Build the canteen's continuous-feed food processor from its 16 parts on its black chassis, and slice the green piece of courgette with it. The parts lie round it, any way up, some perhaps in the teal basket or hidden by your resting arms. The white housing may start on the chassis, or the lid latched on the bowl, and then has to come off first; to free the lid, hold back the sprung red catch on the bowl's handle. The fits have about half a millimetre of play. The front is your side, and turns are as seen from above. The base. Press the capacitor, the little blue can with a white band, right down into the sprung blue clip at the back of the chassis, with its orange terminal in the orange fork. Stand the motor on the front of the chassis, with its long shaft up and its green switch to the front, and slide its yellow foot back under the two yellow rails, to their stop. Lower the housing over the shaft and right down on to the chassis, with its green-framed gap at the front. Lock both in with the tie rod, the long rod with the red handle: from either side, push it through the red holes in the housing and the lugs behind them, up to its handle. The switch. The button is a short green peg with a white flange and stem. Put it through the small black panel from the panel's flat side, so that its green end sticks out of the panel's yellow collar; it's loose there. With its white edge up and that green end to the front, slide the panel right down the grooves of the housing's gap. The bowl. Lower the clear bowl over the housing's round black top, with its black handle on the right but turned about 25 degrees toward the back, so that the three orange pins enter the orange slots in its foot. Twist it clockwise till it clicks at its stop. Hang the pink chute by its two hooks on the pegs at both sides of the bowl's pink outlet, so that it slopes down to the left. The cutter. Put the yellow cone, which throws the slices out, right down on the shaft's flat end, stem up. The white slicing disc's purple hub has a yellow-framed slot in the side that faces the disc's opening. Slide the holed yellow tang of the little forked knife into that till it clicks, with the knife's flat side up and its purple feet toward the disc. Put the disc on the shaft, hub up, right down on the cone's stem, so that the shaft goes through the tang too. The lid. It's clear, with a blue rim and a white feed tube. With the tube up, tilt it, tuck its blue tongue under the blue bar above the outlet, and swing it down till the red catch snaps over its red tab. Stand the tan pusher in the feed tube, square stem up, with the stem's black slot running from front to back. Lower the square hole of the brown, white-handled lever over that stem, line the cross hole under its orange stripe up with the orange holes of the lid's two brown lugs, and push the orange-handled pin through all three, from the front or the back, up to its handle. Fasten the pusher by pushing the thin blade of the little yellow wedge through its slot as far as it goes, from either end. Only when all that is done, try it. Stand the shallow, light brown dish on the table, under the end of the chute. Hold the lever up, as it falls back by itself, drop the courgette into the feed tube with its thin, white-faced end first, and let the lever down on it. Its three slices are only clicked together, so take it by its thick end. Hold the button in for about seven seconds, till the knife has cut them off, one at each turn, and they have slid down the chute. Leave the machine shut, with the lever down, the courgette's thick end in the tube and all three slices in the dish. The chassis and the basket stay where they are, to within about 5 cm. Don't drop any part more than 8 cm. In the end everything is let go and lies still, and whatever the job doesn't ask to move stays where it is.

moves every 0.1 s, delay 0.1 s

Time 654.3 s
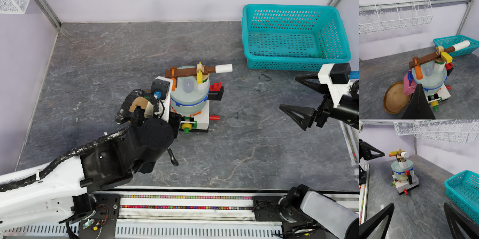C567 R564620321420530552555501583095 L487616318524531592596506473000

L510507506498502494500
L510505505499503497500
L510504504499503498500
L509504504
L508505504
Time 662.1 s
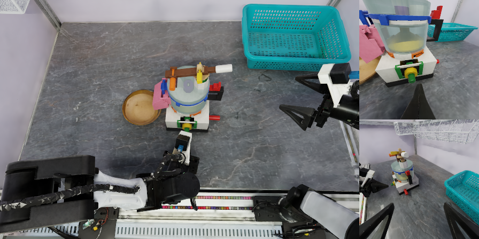C567 R564620321420530552555501583095 L501657303529529591595496470000

L490512501500500505500
L490510499499500505500
L489511499499500505500
L489511499499500505500
L489511499499500506500
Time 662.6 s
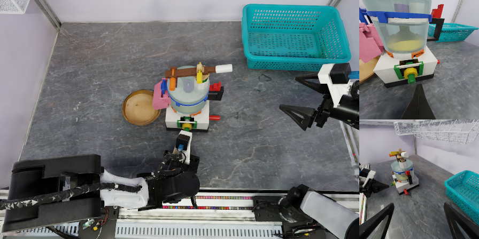C567 R564620321420530552555501583095 L501658304529528591595496471000

L490510499499500505500
L493507500499500504500
L496505500500500503500
L498503500
L499502499
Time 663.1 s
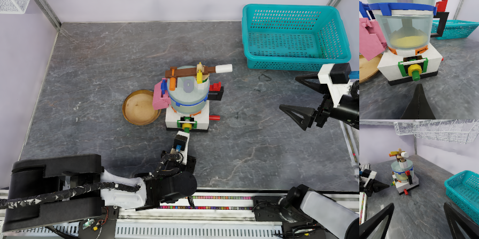C567 R564620321420530552555501583095 L499660304528530591596499471000

L499501500
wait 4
L500500502
L501500504
L502499506
L503498507
L505496507
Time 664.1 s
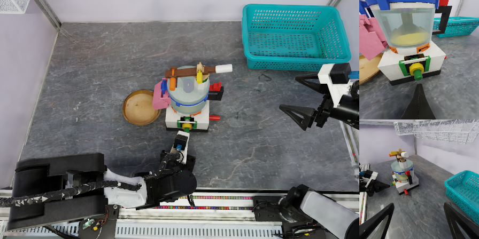C567 R564620321420530552555501583095 L498662305527531591596503471000

L506495507500501497500
L506495507500501496500
L507495507500501496500
L507495507500501496500
L507494507500501496500
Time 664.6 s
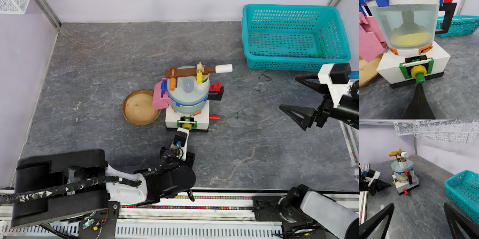C567 R564620321420530552555501583095 L497662307527532591596503471000

L506493507500500496500
L506492506501500495500
L506491506501499495500
L506491505501499495500
L506491504501500495500
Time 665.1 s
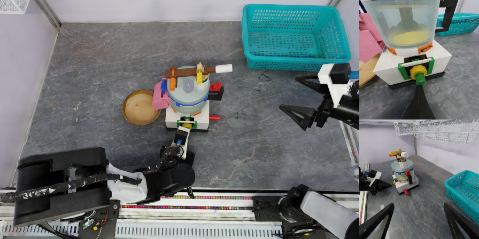C567 R564620321420530552555501583095 L497663308527533590595504470000

L507491503501500495500
L507491503501500495500
L506491503502499495500
L506491503502499495500
L506491503502499496500
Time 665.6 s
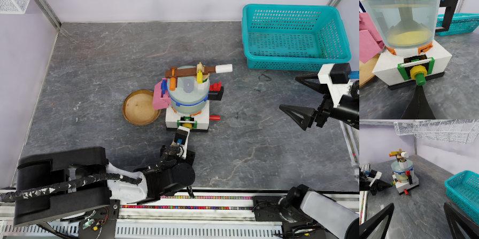C567 R564620321420530552555501583095 L498663308528533590595503470000

L505491502501499496500
L505491502501499496500
L504491502501499496500
L504491502501499496500
L504491502502500496500
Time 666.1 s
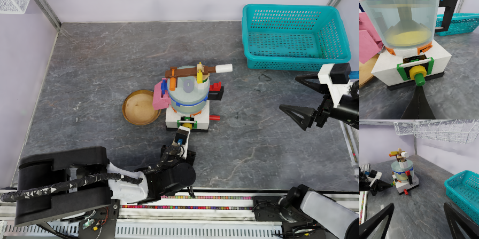C567 R564620321420530552555501583095 L498663308527533590595504470000

L504491502502500496500
L504492502501499496500
L504492502501499495500
L504492502501499495500
L504492502501499496500
L504492502501499496500
L504492502501499496500
L504492502501499496500
L503492502501499496500
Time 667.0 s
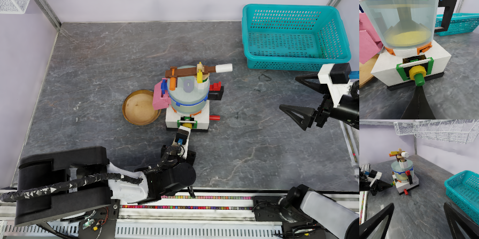C567 R564620321420530552555501583095 L498663308527533590595504470000

L503492502501499496500
L503492502501499496500
L503492502501499496500
L503492502501499496500
L503492502501499496500
L503492502501499496500
L503492502501499496500
L503492502501499496500
L503492502501499496500
L503492502501499496500
L503492502501499496500
L503492502501499496500
L503492502501499496500
L503492502501499496500
L503492502501499496500
L503492502501499496500
L503492502501499496500
L503492502501499496500
L503492502501499496500
L503492502501499496500
L503492502501499496500
L503492502501499496500
L503492502501499496500
L503492502501499496500
L503492502501499496500
L503492502501499496500
L503492502501499496500
L503492502501499496500
L503492502501499496500
L503492502501499496500
L503492502501499496500
L503492502501499496500
L503492502501499496500
L503492502501499496500
L503492502501499496500
L503492502501499496500
L503492502501499496500
L503492502501499496500
L503492502501499496500
L503492502501499496500
L503492502501499496500
L503492502501499496500
L503492502501499496500
L503492502501499496500
L503492502501499496500
L503492502501499496500
L503492502501499496500
L503492502501499496500
L503492502501499496500
L503492502501499496500
L503492502501499496500
L503492502501499496500
L503492502501499496500
L503492502501499496500
L503492502501499496500
L503492502501499496500
L503492502501499496500
L503492502501499496500
L503492502501499496500
L503492502501499496500
L502496497501500498500
L501498493500500499500
L500499492
L500498491
L501497489501500498500
L499497488501499498500
L493502489
L489506492499499504500
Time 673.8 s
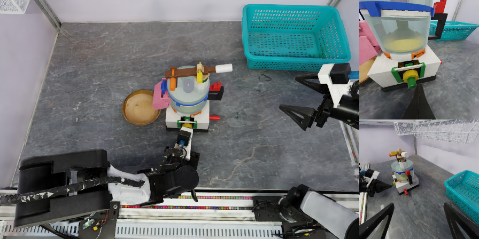C567 R564620321420530552555501583095 L502659306530529591595496470000

L487507495499499506500
L487509497499499507500
L487511498499500507500
L488512497498500508500
L488513496498500508500
